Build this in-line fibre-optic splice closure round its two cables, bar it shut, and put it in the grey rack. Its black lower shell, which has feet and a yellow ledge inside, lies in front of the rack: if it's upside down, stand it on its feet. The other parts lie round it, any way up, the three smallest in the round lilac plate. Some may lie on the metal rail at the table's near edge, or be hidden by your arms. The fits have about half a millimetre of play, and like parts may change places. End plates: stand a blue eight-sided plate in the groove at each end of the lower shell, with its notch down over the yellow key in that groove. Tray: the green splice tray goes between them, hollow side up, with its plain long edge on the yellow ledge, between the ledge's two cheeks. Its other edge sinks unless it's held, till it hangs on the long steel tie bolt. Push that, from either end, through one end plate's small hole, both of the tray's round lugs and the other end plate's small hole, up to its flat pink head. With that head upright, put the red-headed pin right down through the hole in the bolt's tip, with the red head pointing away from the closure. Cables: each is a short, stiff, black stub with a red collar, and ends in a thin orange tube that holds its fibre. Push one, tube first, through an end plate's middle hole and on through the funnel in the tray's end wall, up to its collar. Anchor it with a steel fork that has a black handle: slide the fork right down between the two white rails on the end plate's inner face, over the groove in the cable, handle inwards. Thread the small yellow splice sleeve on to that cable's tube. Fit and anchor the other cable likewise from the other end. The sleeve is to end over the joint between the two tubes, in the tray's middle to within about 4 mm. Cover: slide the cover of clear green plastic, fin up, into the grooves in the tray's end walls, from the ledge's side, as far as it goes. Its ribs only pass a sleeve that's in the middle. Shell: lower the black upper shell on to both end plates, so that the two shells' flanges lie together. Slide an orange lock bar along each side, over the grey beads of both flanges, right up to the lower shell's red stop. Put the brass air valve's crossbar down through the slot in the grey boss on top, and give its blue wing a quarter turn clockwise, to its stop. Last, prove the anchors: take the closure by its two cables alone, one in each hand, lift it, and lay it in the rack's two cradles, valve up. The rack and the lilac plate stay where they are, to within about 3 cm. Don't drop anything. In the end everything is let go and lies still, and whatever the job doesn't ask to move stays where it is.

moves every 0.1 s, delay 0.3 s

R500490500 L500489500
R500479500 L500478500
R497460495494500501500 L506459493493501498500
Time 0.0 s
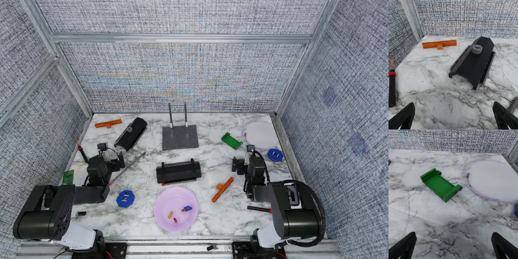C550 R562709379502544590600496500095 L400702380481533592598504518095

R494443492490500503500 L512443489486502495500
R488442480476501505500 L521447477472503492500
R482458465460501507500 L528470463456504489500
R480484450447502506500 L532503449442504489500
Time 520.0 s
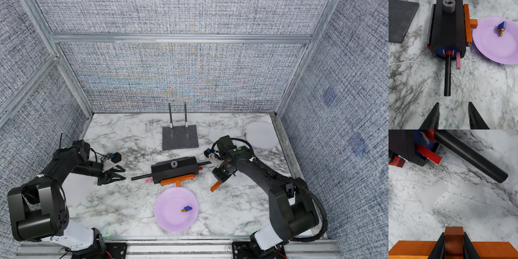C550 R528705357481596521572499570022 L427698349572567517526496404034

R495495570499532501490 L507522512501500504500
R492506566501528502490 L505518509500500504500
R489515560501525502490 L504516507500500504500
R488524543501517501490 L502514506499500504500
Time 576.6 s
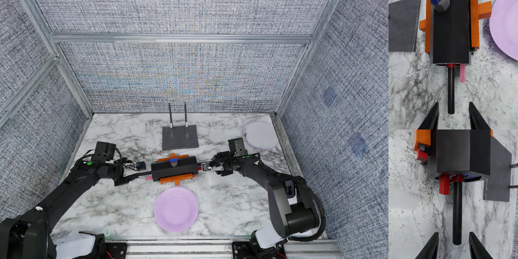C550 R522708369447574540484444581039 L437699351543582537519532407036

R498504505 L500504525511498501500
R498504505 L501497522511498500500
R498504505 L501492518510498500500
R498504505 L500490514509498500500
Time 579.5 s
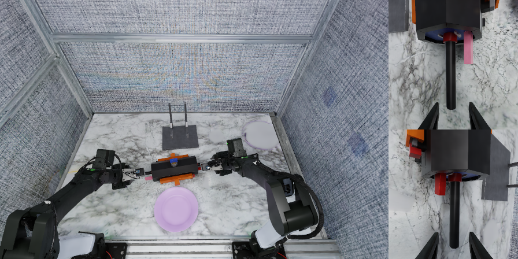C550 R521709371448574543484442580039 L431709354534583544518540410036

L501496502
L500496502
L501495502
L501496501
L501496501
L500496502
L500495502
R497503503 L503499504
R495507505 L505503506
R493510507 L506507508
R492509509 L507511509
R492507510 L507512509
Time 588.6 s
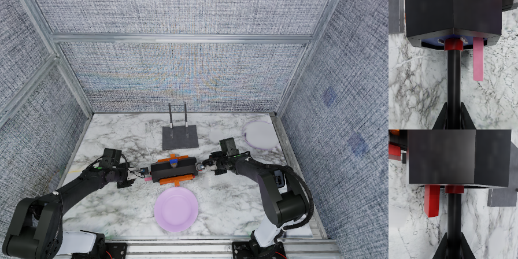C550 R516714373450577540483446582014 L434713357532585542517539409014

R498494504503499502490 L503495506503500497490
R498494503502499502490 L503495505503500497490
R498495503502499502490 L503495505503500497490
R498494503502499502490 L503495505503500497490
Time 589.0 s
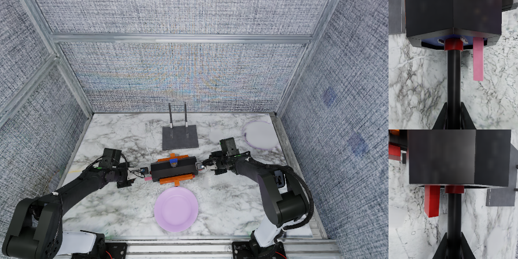C550 R516713374450576541483445582014 L434713357532584543517540410014

R498494503502499502490 L503495505503500497490
R498495503502499502490 L503495505503500497490
R497494503502499502490 L503495505503500498490
R497495503502499502490 L503496504502500498490
R498495502 L503497503
R497496502 L503497503
R497496502 L503497503
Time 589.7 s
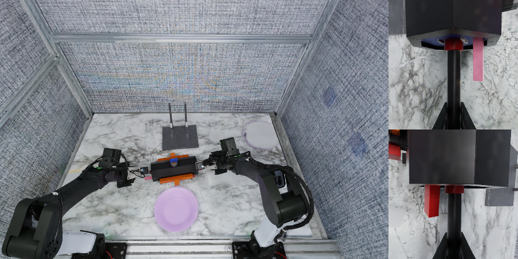C550 R516713374449576542483444581014 L434712357532584544518540410014

R497496502 L503497503
R497496502 L503497503
R497496502 L503497503
R497496502 L502497503
R497497501 L502498502
R497497501 L502498501
R497497500 L502498501
R498497500 L502498501
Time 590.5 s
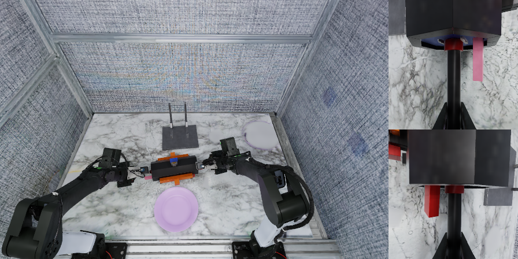C550 R517713374449575542484444581014 L434712358533583545518541411014

R498491500 L502492501
R498485500 L502486502
R498474501 L502475503500502498490
R498465501500500501490 L502467504
R498457503 L502459507
R499454504498501501490 L502455509499503499490
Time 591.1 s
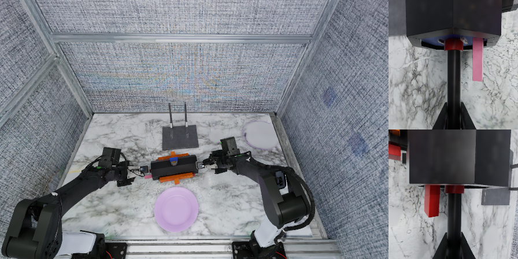C550 R517711375449574543484442580014 L434710358533583545518542411014

R501455508496501500490 L502456513498503499490
R501458510495501500490 L502459516497504499490
R503465514493501499490 L504467522495504499490
R503473517492501499490 L505475526493504499490
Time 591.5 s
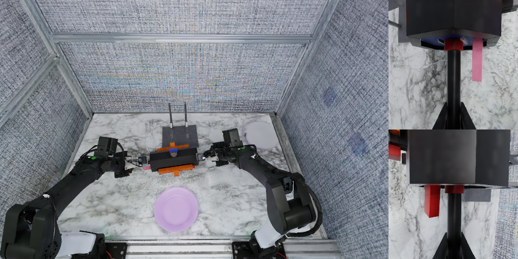C550 R517697379449571547486438578014 L434696363533581548517545412014

R502484523491501498490 L504484531493504499490
R501491528491501498490 L502491533492504500490
R501498531491500498490 L502498536492504500490
R502501534492500499490 L503501539492504500490
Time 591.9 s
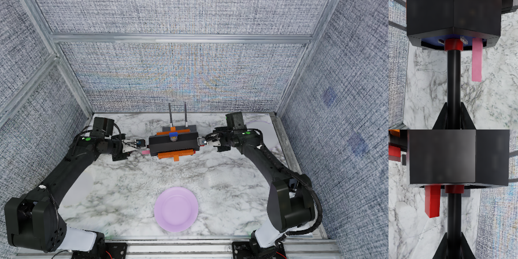C550 R518680387450570551489436576014 L435680374535579550515548413014

R501506535493500499490 L504507540493504500490
R500510534493500499490 L504511540493504499490
R499515532494499499490 L503517535493503499490
R500518530494499500490 L502520531493502499490
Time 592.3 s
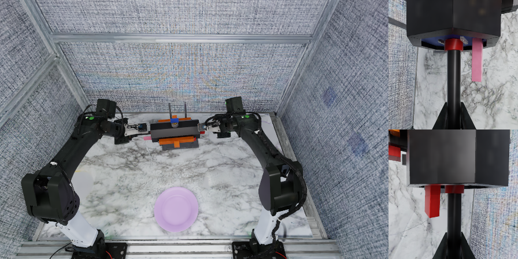C550 R519675398452571551491438578014 L435675387536580548513547412014

R499521525494498500490 L502523525494502499490
R498523522494498500490 L502524521494501500490
R497522518495497500490 L502524516494501499490
R497522515495497500490 L502523513494501499490
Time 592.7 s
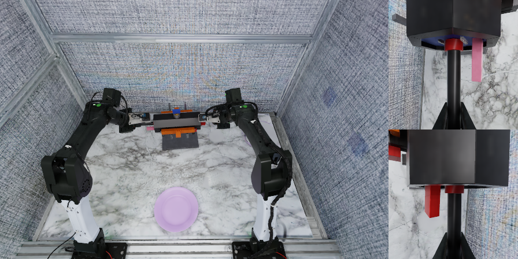C550 R520676412454572552493439579014 L436676404537580546511546412014

R497520510495497501490 L502521509495501499490
R497518507496497501490 L501519506495501499490
R496515503496497501490 L501516502495501499490
R496511502497497501490 L501513501496501499490
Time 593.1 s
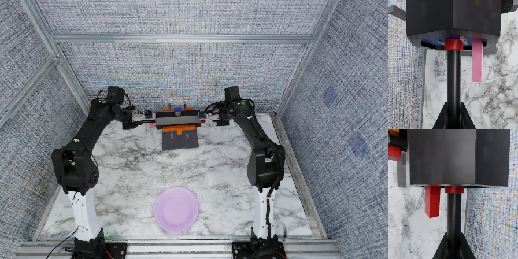C550 R521680419454573551492440579014 L437680410537581546511545411014

R496509501497497501490 L501511499496501499490
R496509500497497501490 L501511498496501499490
R496509500497497501490 L501511498496501499490
R496509500497498501490 L501511499496501499490
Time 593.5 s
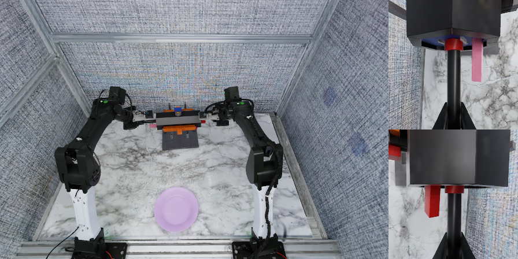C550 R521682420454573550492441580014 L437682412537581545510544411014

R496509500497498501490 L500511499496501499490
R496509500497498501490 L501511499496501499490
R496509500497498501490 L501511498496501499490
R496509500497498501490 L501511498496501499490
R496509500497498501490 L501511498496501499490
R496508499497498501490 L501511498496501499490
R498507498497498500490 L502511498496501499490
R499506498 L503510498496501499490
R499504497 L502507498497501499490
